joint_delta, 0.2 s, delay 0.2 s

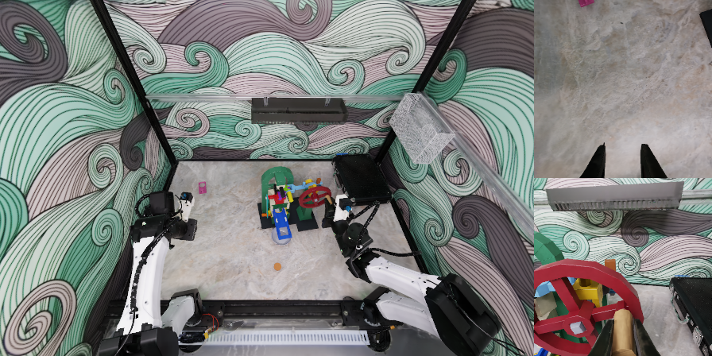R joints 31 66 16 51 21 1, 327 -174 219, 98 18 3, 18 -98 -2, 17. L joints 11 58 59 -64 9 17, 233 324 189, 46 -7 -88, -14 -99 0, 30. Camera -126 57 887, 64 0 -76, 0 -100 0

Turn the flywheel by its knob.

R503503496490498499499 L500500500500500500501
